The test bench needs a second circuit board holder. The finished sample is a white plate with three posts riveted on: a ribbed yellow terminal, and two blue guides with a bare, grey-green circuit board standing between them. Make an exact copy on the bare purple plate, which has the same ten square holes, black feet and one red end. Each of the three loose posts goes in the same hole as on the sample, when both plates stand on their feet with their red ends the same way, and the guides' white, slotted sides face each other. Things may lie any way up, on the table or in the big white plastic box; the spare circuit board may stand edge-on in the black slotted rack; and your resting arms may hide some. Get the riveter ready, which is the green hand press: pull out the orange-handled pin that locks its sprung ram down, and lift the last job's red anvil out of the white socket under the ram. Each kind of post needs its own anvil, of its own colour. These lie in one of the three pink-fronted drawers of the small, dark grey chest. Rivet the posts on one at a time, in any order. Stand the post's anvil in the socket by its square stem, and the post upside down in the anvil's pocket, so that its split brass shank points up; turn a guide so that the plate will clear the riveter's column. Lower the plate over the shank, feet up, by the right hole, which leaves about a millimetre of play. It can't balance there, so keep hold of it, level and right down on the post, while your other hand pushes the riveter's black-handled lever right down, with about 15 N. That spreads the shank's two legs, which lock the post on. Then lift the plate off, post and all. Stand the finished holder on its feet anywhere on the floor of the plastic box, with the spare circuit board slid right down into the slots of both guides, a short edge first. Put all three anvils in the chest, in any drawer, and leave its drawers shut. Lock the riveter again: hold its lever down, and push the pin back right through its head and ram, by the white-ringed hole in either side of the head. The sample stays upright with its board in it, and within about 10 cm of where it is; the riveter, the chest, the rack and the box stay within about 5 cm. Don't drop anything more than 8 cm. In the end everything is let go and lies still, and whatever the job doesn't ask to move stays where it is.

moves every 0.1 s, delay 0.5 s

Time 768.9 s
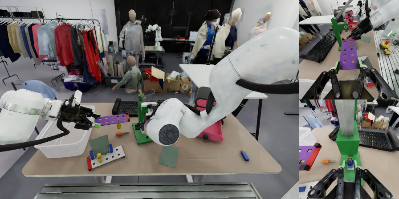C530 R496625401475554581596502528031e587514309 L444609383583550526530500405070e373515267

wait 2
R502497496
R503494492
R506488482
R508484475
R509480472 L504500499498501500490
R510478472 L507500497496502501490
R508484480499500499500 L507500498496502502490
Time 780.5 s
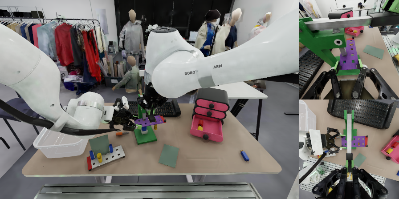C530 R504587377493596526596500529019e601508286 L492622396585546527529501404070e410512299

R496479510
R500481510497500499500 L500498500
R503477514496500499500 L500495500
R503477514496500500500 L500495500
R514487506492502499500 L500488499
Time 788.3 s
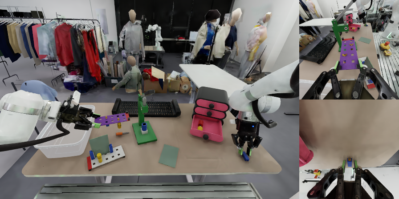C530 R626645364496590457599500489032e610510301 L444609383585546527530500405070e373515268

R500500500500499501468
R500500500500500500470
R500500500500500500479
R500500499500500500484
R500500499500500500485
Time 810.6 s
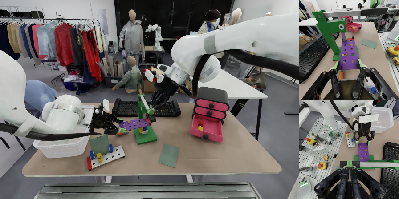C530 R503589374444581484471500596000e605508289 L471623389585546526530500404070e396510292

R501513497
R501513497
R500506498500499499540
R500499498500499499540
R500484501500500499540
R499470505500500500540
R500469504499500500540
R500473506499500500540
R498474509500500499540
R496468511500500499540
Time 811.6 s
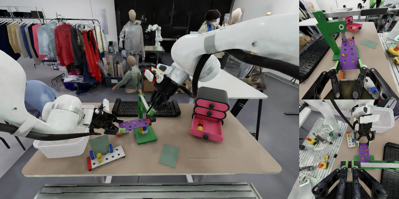C530 R502587374445582484471500596019e605508289 L471623389585546526530500404070e396510292

R497467512499500500532 L500497500
R498469514499500500524 L500495500
R499471514499499500515 L499494500
R502474506500501501507 L499490499500500502490
R508477500500503502500 L499484499
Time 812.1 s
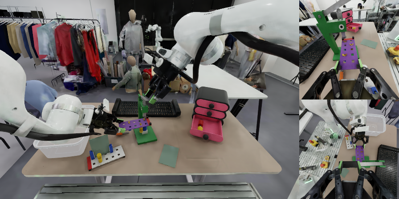C530 R501570379445582484471500596060e604508290 L471623389585546526530500404070e395510291

R516490488500505504500 L500484499
R520502481500507506500 L499491499
R520515477501508507500
R519516477501509507500
R519516477498509508500
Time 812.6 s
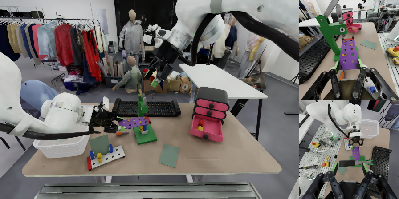C530 R501555384443581485473500596084e604509291 L471617390585546527530500405070e393510289

R520517478497509508500
R520518479496508508500 L501500496
R518518478495508508500 L503500491
R518519479493507508500 L506500481
R518520480492507507500 L508500474
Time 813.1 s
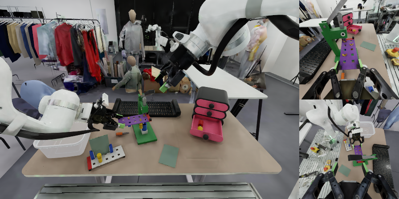C530 R511559374433574493488498599084e617509276 L471615389585546527530500405070e389510286

R516522481490507507500 L510494473498501502490
R514524482488507507500 L510489476495503502490
R511524484487505507500 L510477484491508503490
R510521487487504506500 L510472487489511503490
R505511492492502504500 L505480494492507502490
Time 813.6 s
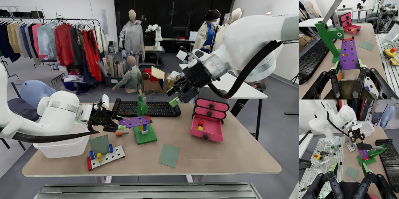C530 R521569363423564496502509600084e629514264 L473615383584547526529500404070e386511283

R503506494496501502500 L507483491493507500490
R502504494496501502500 L511482482491509499490
R503505495497501502500 L509479488492508499490
R502502498 L507484487494506496490
R500499498 L509491480493507494490
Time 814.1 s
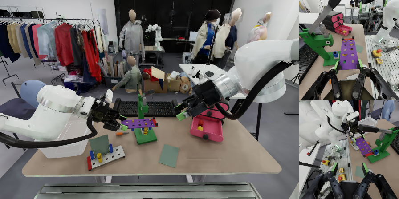C530 R527580357417555490509531595084e634517260 L478604375585552510518488402070e380512277

R499500498 L509490482494506495490
L508491487496504495490
L507495487497504495490
L505497488497503494490
L504497492497502495490
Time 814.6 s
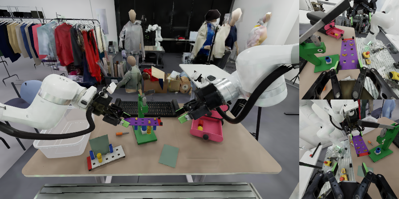C530 R528581356416553490510534594084e635517259 L483597365587548491504475403070e379512276

L504498493498502496490
L504498495499502498490
L503499495499501497490
Re496499498 L504499494498501497490
Re495499498 L503499493498502496490
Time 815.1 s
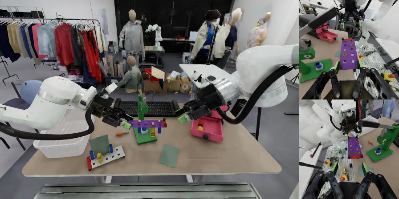C530 R528581355416553490510534594084e635517259 L486594359590540483496469405070e378512277

L503498495499502497490
hold
hold
hold
hold
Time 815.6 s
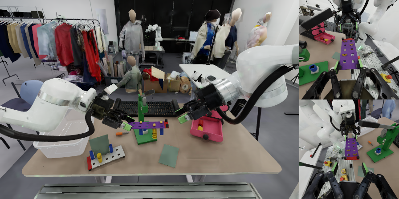C530 R528581355416553490510534594084e635517259 L488593356591536479492466406070e378512277

hold
hold
hold
hold
R496502500
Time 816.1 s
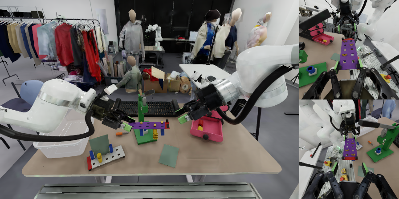C530 R528581355416553490510534594084e634517259 L488592356591535478490466406070e378512278

R491505499
R484509498
R482510498
R485509499
R489507499
R490505499
R491505499
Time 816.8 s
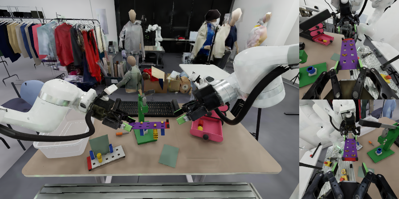C530 R524583355416553489509534594084e633516260 L488592356591534478490466406070e378512278

R493505500
R494504500
R495502500
R495502499
R495502500
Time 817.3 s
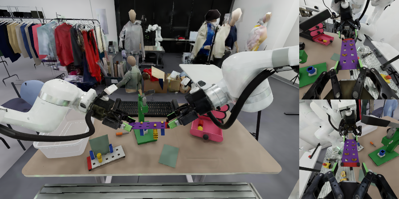C530 R518587354416553489510534594084e631514264 L488592356591534478490466406070e378512278

R495503500
R497502500
hold
hold
hold
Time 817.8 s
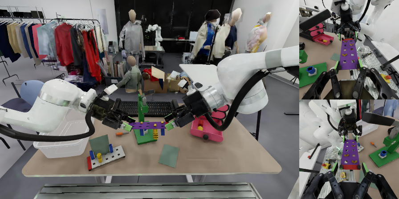C530 R516588354416553489510534594084e630513266 L488592356591534478490466406070e378512278

R500499500500500499460
R500499499500500499460
R500500499500500500460
R500500500500500500460
R500500500500500500460
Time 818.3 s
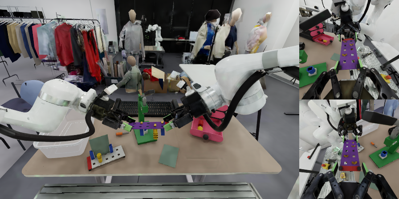C530 R515589354416553489510534594084e629513267 L488592356591534478490466406070e378512278

R500500500500500500460
R500500500500500500460
hold
hold
hold
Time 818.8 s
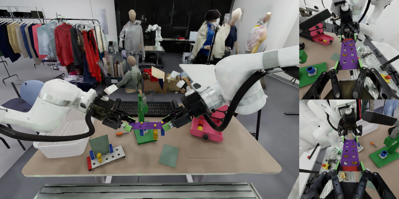C530 R515588354416553490510534594071e629513267 L488592356591534478490466406070e378512278

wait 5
L500500500500500500514
L500500500500500500513
L500500500500500500513
L499501500500500500508
hold
hold
hold
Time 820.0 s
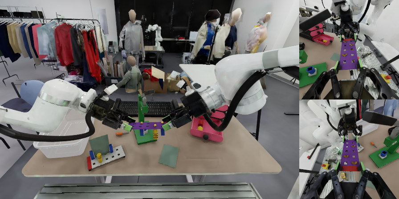C530 R515588354416553490510534594071e630513267 L488592356591534478490466406075e378512278

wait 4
L496499501
L491497502
L481492504
L474489505
L474488504501499502500
L480489502502498504500
R501499501495501498490 L493492497505495508500
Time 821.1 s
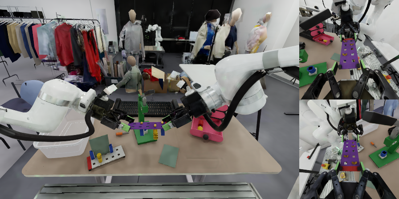C530 R515588354416553490510534594071e630513267 L487592356591534478491466406083e377513277

R502498502491502497490 L502496494507493512500
R503497504487502495490 L509497490509491514500
R503497505484502495490 L510497491509490514500
R504496505482502494490 L510498491509490514500
R504495506482503494490 L511498490510490515500
